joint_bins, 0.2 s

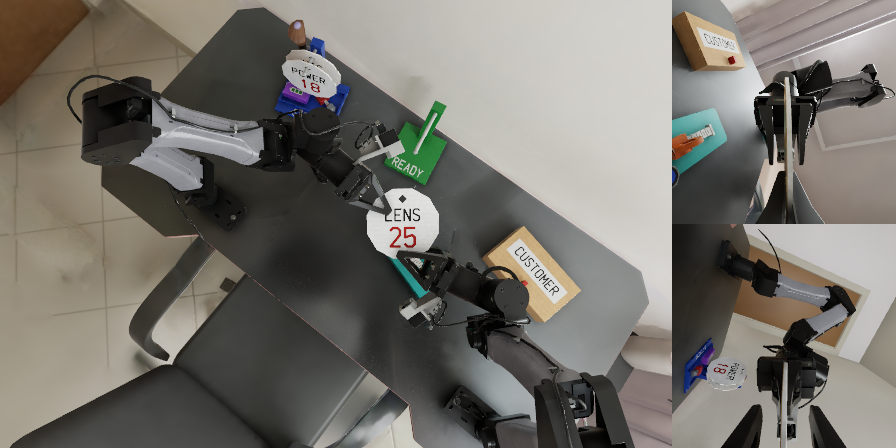R joints 48 99 29 75 -56 -109, 143 -30 192, -24 97 6, -36 -14 92, 34. L joints -46 79 36 31 44 -62, 184 48 218, -1 -99 -16, -35 -15 93, 2. Camera -6 7 952, 15 12 -98, 63 -78 0

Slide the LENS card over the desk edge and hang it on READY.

126 127 126 130 126 129 96 129 126 129 122 130 132 0
